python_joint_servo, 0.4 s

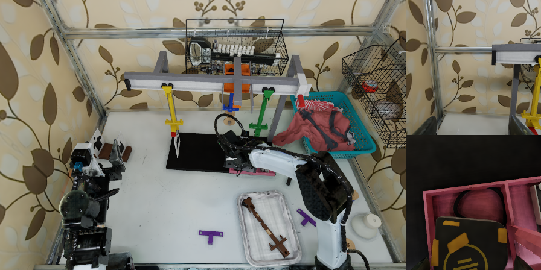R joints 37 117 82 -35 24 46, 403 -87 55, 49 -13 -86, -24 -97 1, 77. L joints 6 24 30 5 1 0, 257 325 379, 98 8 20, 8 -100 -2, 68. Camera -115 49 881, 62 2 -78, 0 -100 -2
right.servo_j([0.642, 2.047, 1.429, -0.612, 0.420, 0.811])
right.gripper.move(0.077)
left.servo_j([0.102, 0.426, 0.526, 0.090, 0.012, 0.004])
left.gripper.move(0.068)

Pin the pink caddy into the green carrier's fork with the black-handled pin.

right.servo_j([0.641, 2.047, 1.431, -0.617, 0.410, 0.810])
right.gripper.move(0.076)
